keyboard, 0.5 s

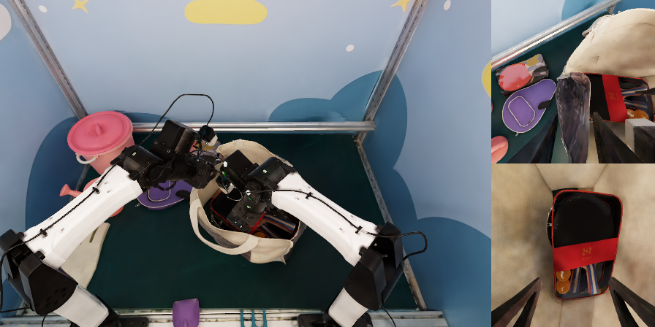R 22 673 380, -8 96 27, 61 -16 78, 96. L -105 604 471, 39 75 54, 82 -1 -58, 50. Camera 879, 1 77 63, 100 -1 0

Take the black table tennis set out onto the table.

R> a2 f14 s1 k1 l2 L> d1 s1 x22
